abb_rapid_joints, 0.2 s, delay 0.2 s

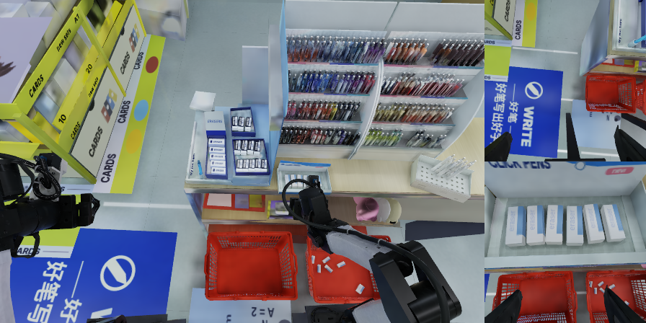R joints 18 95 35 10 17 18, 367 -240 19, 68 -8 -73, -11 -99 0, 75. L joints 13 77 99 -84 7 12, 273 356 307, 49 -1 -87, 0 -100 1, 92. Camera 47 -8 871, 49 -3 -87, -5 -100 0
T_ROB_R: MoveAbsJ [18.3,94.6,35.0,9.8,17.3,18.4], vmax, fine, tool0;
T_ROB_R: g_MoveTo 75.2;
T_ROB_L: MoveAbsJ [13.3,76.6,98.8,-84.1,7.4,11.9], vmax, fine, tool0;
T_ROB_L: g_MoveTo 91.8;

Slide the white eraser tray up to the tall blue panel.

T_ROB_R: MoveAbsJ [15.8,100.5,42.0,9.6,15.8,16.4], vmax, fine, tool0;
T_ROB_R: g_MoveTo 76.3;
